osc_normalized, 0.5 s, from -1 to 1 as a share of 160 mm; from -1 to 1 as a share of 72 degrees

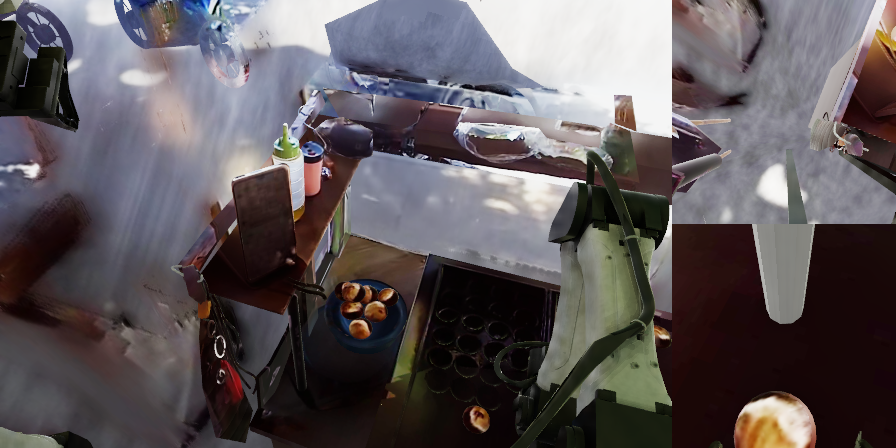R 147 -410 -234, -4 -77 -64, -100 6 -1, 59. L 269 269 304, 47 0 -88, -2 -100 -1, 92. Camera -130 -11 542, 72 -1 -70, -4 -100 -3

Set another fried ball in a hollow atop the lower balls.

[-0.001, -0.052, -0.049, -0.002, 0.003, 0.001, -0.27, 0.000, 0.000, 0.000, 0.000, 0.000, 0.000, -1.00]
